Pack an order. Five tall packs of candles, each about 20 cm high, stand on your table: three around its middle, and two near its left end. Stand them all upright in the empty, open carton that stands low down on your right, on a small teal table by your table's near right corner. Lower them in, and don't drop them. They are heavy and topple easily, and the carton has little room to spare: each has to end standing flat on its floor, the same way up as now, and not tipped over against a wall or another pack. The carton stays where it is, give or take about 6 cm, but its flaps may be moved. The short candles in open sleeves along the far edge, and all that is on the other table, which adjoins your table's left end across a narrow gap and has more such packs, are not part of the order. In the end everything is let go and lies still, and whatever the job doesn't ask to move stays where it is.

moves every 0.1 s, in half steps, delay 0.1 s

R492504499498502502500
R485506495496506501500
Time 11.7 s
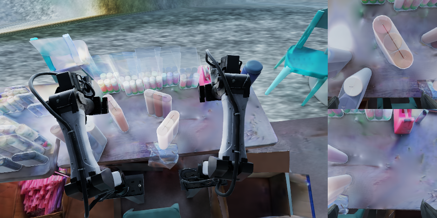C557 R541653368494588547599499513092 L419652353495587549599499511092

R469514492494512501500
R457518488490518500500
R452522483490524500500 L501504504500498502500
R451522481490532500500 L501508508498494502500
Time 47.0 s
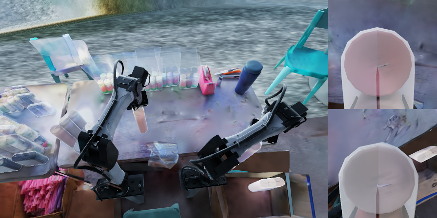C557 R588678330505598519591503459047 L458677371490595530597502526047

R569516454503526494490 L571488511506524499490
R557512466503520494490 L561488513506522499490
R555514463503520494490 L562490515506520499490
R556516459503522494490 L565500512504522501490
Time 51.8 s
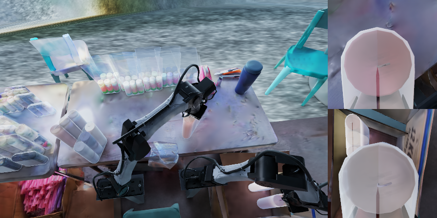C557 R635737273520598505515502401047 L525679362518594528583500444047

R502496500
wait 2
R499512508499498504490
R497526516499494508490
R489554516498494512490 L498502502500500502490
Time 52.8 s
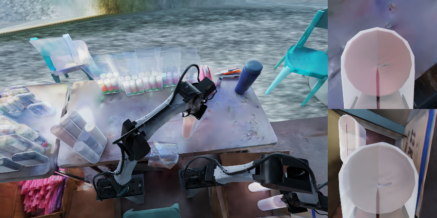C557 R637744272520598503516500401047 L526679362519594528583500444047

R447604525501498516490 L498514502
R443612524503498519490 L500518500497502504490
R454614518503498517490 L498522500
R468608510504498513490 L496526497495502505490
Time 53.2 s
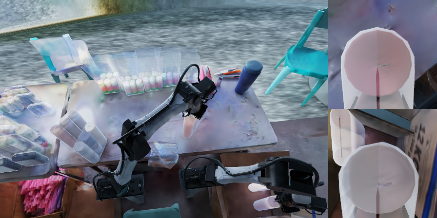C557 R636756273519598503516500401047 L526678362520594529583500444047

R476586510502498511490 L494526497495502505490
R489578502503498509490 L494530497495500505490
R511574494502498502490 L492534497495500505490
R523566488 L491534494495500507490
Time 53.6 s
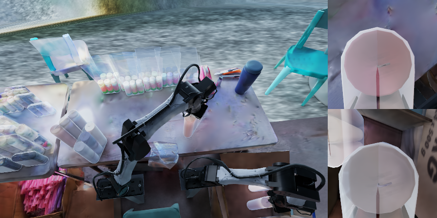C557 R634771273515599504516501401047 L527679363520593529582500443047

R519568487 L489532492493500507490
R508576489 L489530494495500505490
R497578493503496507490 L489530494495500505490
R486580499503494507490 L489530492495500505490
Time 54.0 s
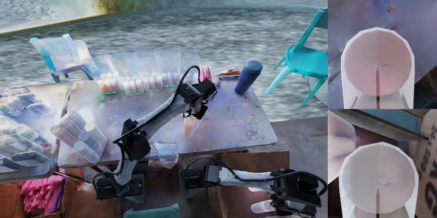C557 R642781270519598502515499401047 L527682363520594529582500443047

R481572503503494507490 L487522492495500505490
R485566503503494507490 L489520494
R487550506503496505490 L489518494
R486540508503496505490 L489520492
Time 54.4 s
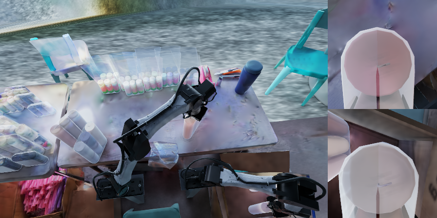C557 R642791268518598503515500401047 L527684363519594528582500443047

R482536507503496505490 L487522492
R482536509503496505490 L487520492
R478534510503496505490 L487516492
R475532512503496505490 L489512492
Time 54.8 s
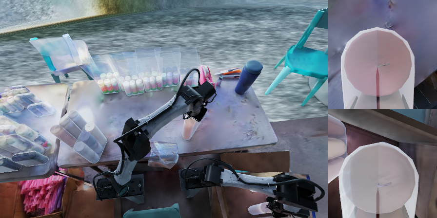C557 R643795268518598502515500401047 L527686363518594528582501443047

R474530511503496505490 L489514492
R476530510503496505490 L487518492
R478530510503496507490 L487520492
R478526510503496507490 L486514489
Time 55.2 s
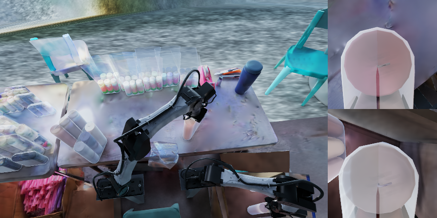C557 R643798268518598502515500401047 L527688363519594528582501443047

R478520510503496505490 L486508489
R474516511503496507490 L484508489
R474516511503496507514 L484508489498500502528
R474516511503496507515 L484508489498498502528
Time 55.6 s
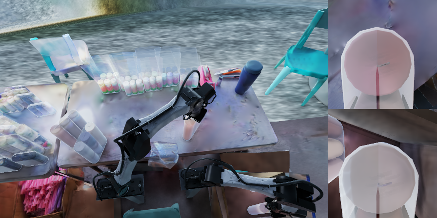C557 R643799268519598502515500401047 L528688363519594528582501443049

R474516511503496507513 L482510487495498503524
R463520514504496509500 L480534484490498510500
R461520513504496511500 L484554489487500514500
R461520513504498511500 L489548492490500512500
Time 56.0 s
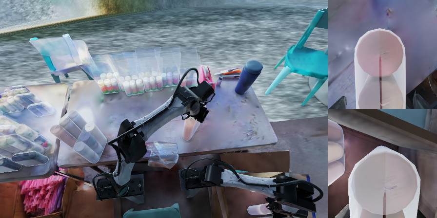C557 R645799268520598502516499401060 L527683363523592531582499443074

R465520512504498509500 L494536497492500509500
R470516509503500509500 L498528500493500507500
R476514508503500507500 L498520500495500505500
R482512509 L502510502
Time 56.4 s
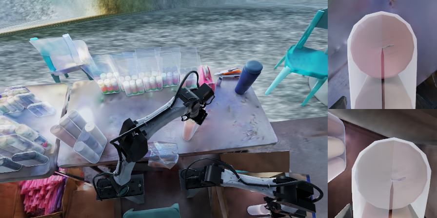C557 R643799268519598503517500401061 L525688362518594528582501443074

R484512507 L502498502
R489510506 L502496502
R489510506 L502496502
R491508504 L502496502
R491508504 L502496502
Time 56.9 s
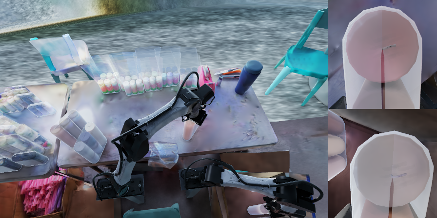C557 R642800269518598504517500401061 L525689362518595527582501443074

R495506503 L502496502
L502496502
L502496502
L502496502
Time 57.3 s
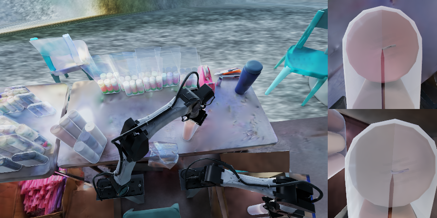C557 R641801269517598504517501401061 L525689362518595527582501443074

L502496502
R502482500 L502488502500500498518
R502464500 L502478502500500498518
R502434500 L500470500500500500509
R517402495 L502466500
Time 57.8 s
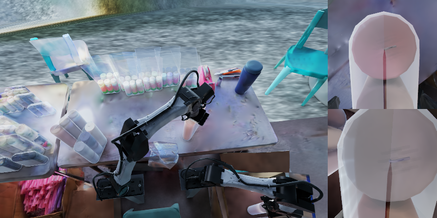C557 R637801270513599505517503401061 L525687362518595527582501443091

R543388487496500487500 L502470500
R556376484493500482500 L504472503
R547374488493500482500 L502472500
R538372495494500487500 L502472500
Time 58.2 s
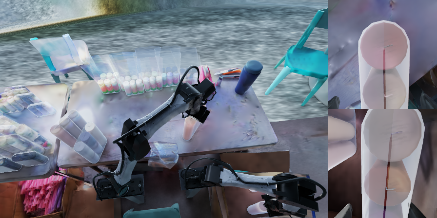C557 R635790271510599507517505402061 L525681362518595527582501443091

R538396495494500487500 L502480500
R534400504493498484531 L490480500
R519398518494496487531 L478478498
R511388528494494489515 L470470499500498500500
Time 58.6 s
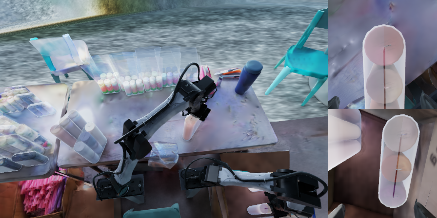C557 R634779272510599507518505402084 L525678362517595527583501444091

R523402516492496486500 L476468498
R523406520492496486500 L467460494
R508408526494496489500 L451454489503500494500
R498400536494496491500 L434450484
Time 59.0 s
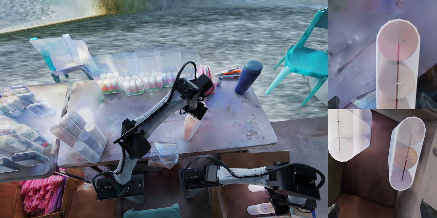C557 R631768278509599508522505403091 L520677363515595526584502445091

R512412525492498486500 L446458484
R512414525492498486500 L446468482500502498500
R497416528492498490500 L441480479
R489410537492496490500 L429480477498500500500
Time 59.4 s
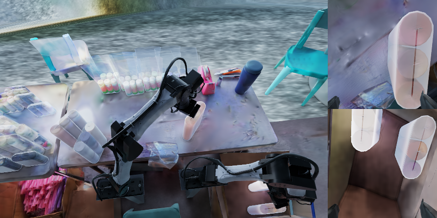C557 R627759284508599508526506404091 L512672363516595527585501447091

R506422525490496486500 L445476480
R504422525490498486500 L447474480
R491424529492498490500 L443480479500502498500
R483416538492496490500 L433482480
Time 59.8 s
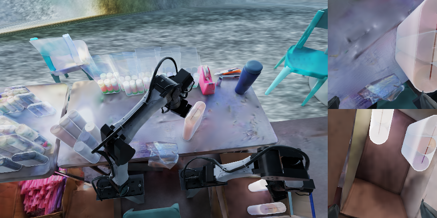C557 R622750292506599509530507405091 L502670362515595527586501448091

R499426526492496486500 L448482482
R497428526490498486500 L447482478500502498500
R486428530492498488500 L443486477
R477420538492496488500 L431488475500500500500
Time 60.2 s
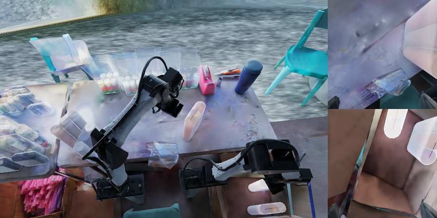C557 R616742299505599509534507406091 L493668361514595527587501450091

R493432525493498484500 L447488476
R491434525493498484500 L447488476500502498500
R481434529492496488500 L443492476
R473424538492494488500 L432492473498500500500
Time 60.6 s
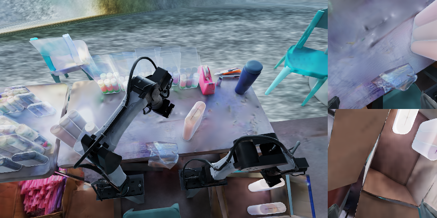C557 R610734305504600509539507408091 L484667360514595528588501452091

R491434527493498484500 L450490475
R489436525495500485500 L452492475
R479436529494498487500 L446496474498502498500
R471428537495496485500 L434496472
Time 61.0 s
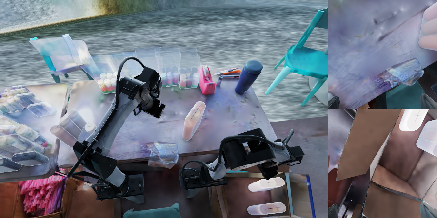C557 R604726312503600508544506410091 L475666359513595528589501454091

R485438526495498483500 L452494473
R484440523497500485500 L454496471500504498500
R475438526496498487500 L451500469
R471426537497496483500 L439500469498500498500
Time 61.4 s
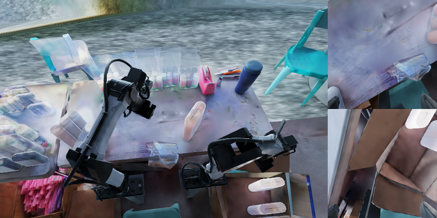C557 R597719318502600508548506413091 L465665357512595528590501457091

R490434531498498479500 L456498472
R494432531500500478500 L458498472
R490426533500500478500 L455502469498504498500
R482414542502496476500 L443502467500502498500
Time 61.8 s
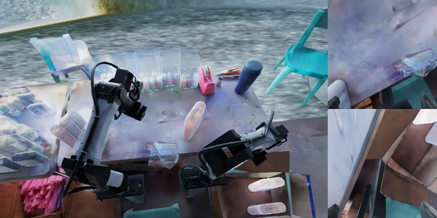C557 R588713323500600506553505415091 L455664355512595528591501459091

R498424534504500476500 L461502471
R496426534504500476500 L465502471500506498500
R484424534504500478500 L461504471498504498500
R474416542506496477500 L451506469
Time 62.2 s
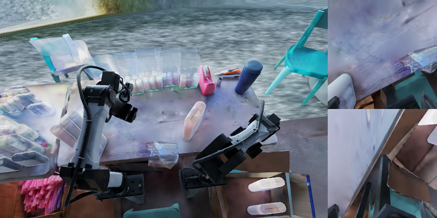C557 R581706329501600506558504419091 L446664353511595529592501462091

R492426533508500477500 L468504474
R488428532508502477500 L470502472502506498500
R478426533508500479500 L467504472501504496500
R468418541510498477500 L457504468
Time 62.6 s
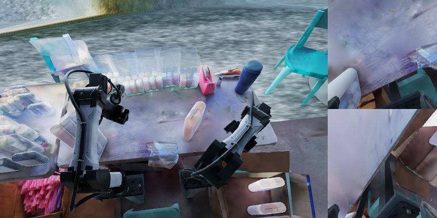C557 R574699334502600505563503422091 L438664351510595529593501464091

R488430532512502478500 L476504473501504496500
R484434530512502480500 L478506474503506496500
R474430530510500479500 L470506472503504496500
R467424537512498480500 L461506471
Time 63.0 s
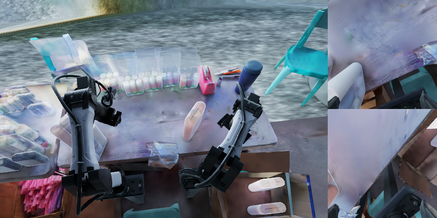C557 R566692339503600506567502426091 L430665348509595529594501467091

R464424540514500480500 L461508469501504496500
R460428542516500480500 L461510469503504496500
R463434538513500482500 L467510472503504496500
R461440538515502484500 L467512472503506496500
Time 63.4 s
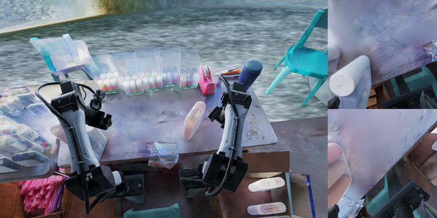C557 R556684345505600507574501432091 L420665345508595530596501471091

R456442541515500484500 L465512469503506496500
R456444539517500485500 L467514472503506496500
R454452540517500485500 L468518472503506494500
R450456542519500485500 L466522474503506494500
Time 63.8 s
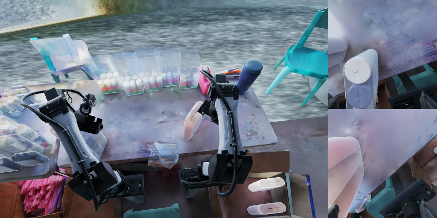C557 R545679350507599508578500438091 L411666340507595531597501475091

R450460542519500487500 L466524476503504494500
R472464532518504489500 L482520487503506494500
R481472527518506489500 L488520490503508494500
R481476525518504489500 L489520492505506495500
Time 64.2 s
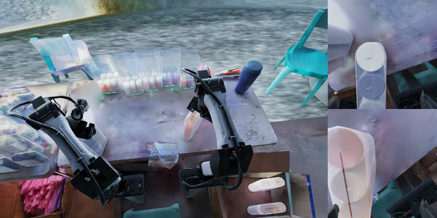C557 R535678355509599510581499442091 L404669336507595531597501477091

R479478527518502491500 L485520491505504495500
R482476529518502491500 L489518494503504496500
R486474530520502491500 L492518497503506496500
R491472529521502494500 L496516499503504496500
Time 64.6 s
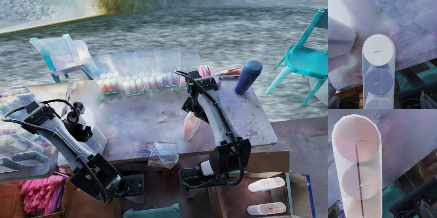C557 R530679356510599508583496444091 L400670334507595532597501477091

R495472528521504494500 L498516498503504494500
R495470526521504494500 L500514498505504495500
R493472527519502493500 L500514498505504495500
R493472529521502494500 L500514500505504495500
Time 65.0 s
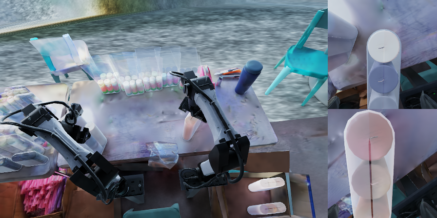C557 R527680357511599509583496445091 L398671333507594532597501477091

R499470526521502494500 L502512502503504496500
R504468523519504493500 L506512503503504496500
R508468522519504495500 L509510504503502496500
R508468522519504495500 L509510504
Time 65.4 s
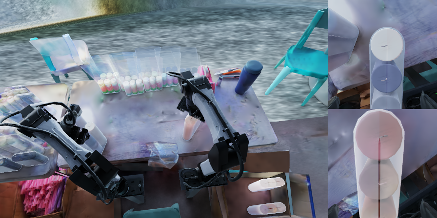C557 R525681358511599510584496445091 L397672333507594532597501477091

R509468520519504495500 L509508504
R509468520519504495500 L510508502
R507472516517502495500 L510504502
R507480507513502496500 L508502503
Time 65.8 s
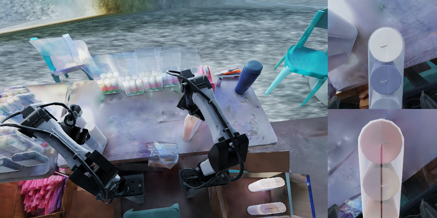C557 R526679360512598513583497444091 L397673333508594532597499477091

R504486503508500499500 L504498503
R502490500 L504496501
R500496500 L504496501
hold
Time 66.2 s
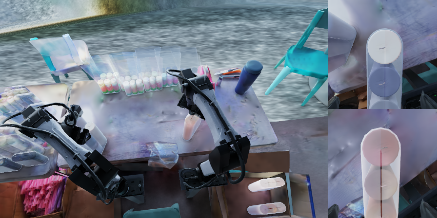C557 R526677361514597518583499444091 L398673333509594533597499477091

hold
hold
hold
R508506512 L504510509
R516514525 L509518518
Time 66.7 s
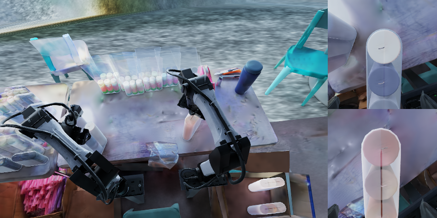C557 R526676361513597518583499444091 L398673333509594534597500477091

R515538521 L510540514
R510562512494498499500 L507556507
R507578495486496498500 L506556499496498497500
R506574487486496498500 L507550497
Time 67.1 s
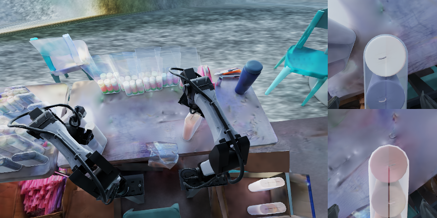C557 R527680366513596523582503443091 L399680336508594534597500476091

R506558487488496498500 L504536499
R507550485490498498500 L504528499
R507534485492498499460 L502514498498500500460
R507524485492498499460 L502506498498500500460
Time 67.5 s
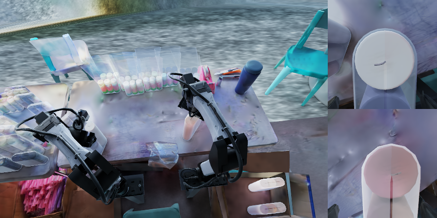C557 R528687366513597521583501444081 L399687335509594534597499476081

R506518487492498499460 L502500500500500500460
R502518488492498501460 L500502500500500500460
R502518488492498501460 L500502500500500500460
R502518488492498501460 L500502500500500500460
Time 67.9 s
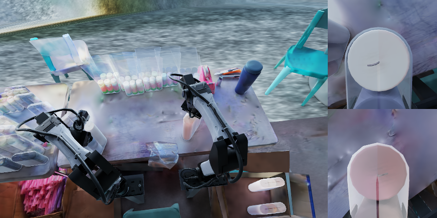C557 R528688366514597521583501444047 L399687335510594534597499476048

R502518488492498501460 L500502500498500500460
R502502490492498501490 L500488500
R502486490492498499490 L500476500
R508462491494498499490 L500454502500500500490
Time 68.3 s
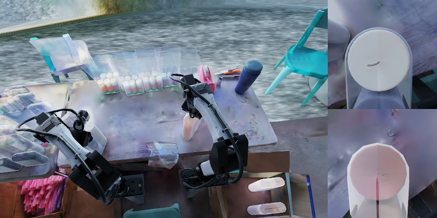C557 R528688365513597521583501444048 L399687335510594534597499476048

R516438491 L499432506
R540430495504504499490 L511428520507502505490
R558422502516508501490 L522428536512504510490
R566422508522508500490 L529434542517504509490
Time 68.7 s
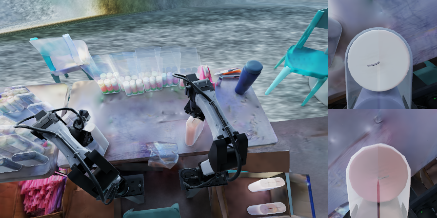C557 R532686359513599508582493443047 L402684333513595527596494474048

R573420499525506498490 L542438540515502507490
R575420491525506496490 L550440538517500507490
R580424486525506496490 L558440539517500507490
R554432495523502496490 L540444528517496505490
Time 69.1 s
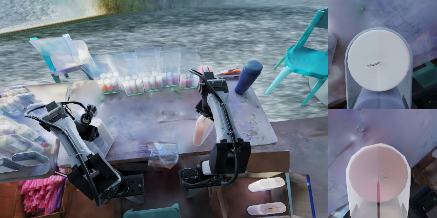C557 R544683356513599507577495437047 L410682338513596526595495469048

R554438494521500496490 L540452528516494503490
R563440491521502496490 L547456531515496505490
R572438487521504494490 L557456535516500503490
R579436480520504489490 L563458536516498501490
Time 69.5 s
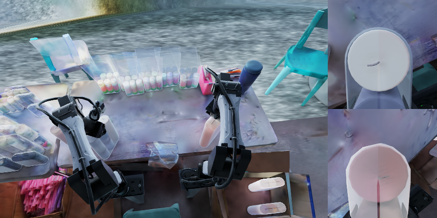C557 R554681352511599507574497433047 L418680342513596526594496467048

R577438477520504489490 L563464534514498501490
R568440482520502491490 L555466530514496502490
R570440482520502489490 L558466529514496502490
R573438481520502489490 L560468527514496502490
